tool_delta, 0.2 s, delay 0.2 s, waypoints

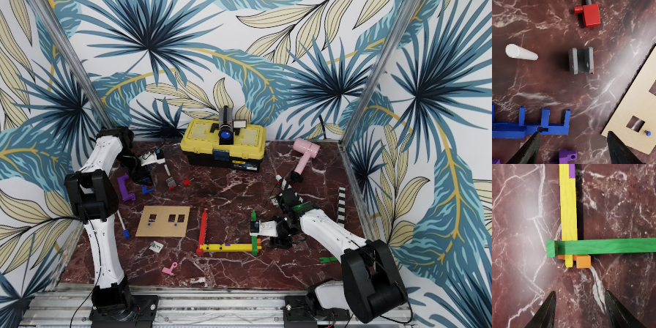R 97 832 312, -41 91 0, 1 0 100, 45. L -388 813 560, 28 96 -1, 48 -15 -86, 64. Camera 898, 1 79 62, 100 -2 0

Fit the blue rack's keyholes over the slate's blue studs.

R501499500500501501501 L479442501511508513501
